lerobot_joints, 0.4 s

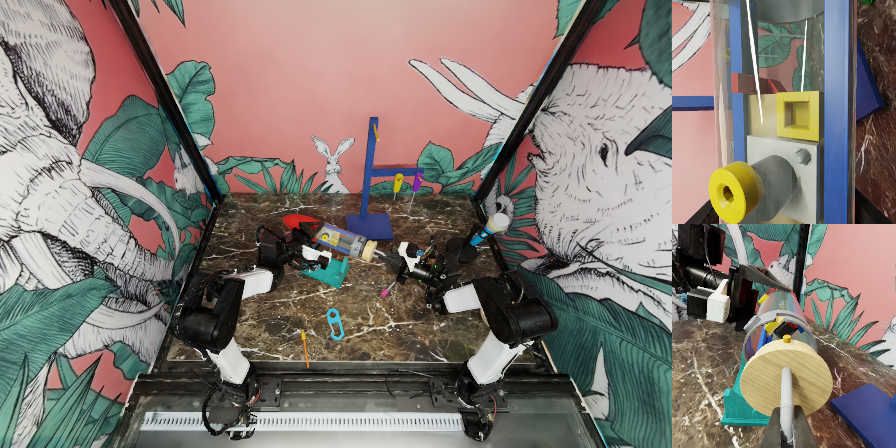R joints 14 101 28 74 -51 -5, 341 -90 163, 44 90 0, 89 -44 9, 6. L joints -12 98 43 44 32 93, 424 108 172, 67 -72 -17, -16 8 -98, 71. Camera -106 52 886, 62 0 -78, 0 -100 0
{"right_j1.pos": 13.5, "right_j2.pos": 100.6, "right_j3.pos": 27.8, "right_j4.pos": 73.6, "right_j5.pos": -51.0, "right_j6.pos": -4.8, "right_grip.pos": 7, "left_j1.pos": -12.2, "left_j2.pos": 98.1, "left_j3.pos": 43.3, "left_j4.pos": 43.9, "left_j5.pos": 32.3, "left_j6.pos": 93.0, "left_grip.pos": 76}

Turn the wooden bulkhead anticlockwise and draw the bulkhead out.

{"right_j1.pos": 13.4, "right_j2.pos": 99.4, "right_j3.pos": 26.8, "right_j4.pos": 75.1, "right_j5.pos": -52.0, "right_j6.pos": -3.8, "right_grip.pos": 0, "left_j1.pos": -12.2, "left_j2.pos": 98.1, "left_j3.pos": 43.3, "left_j4.pos": 43.9, "left_j5.pos": 32.3, "left_j6.pos": 93.4, "left_grip.pos": 32}
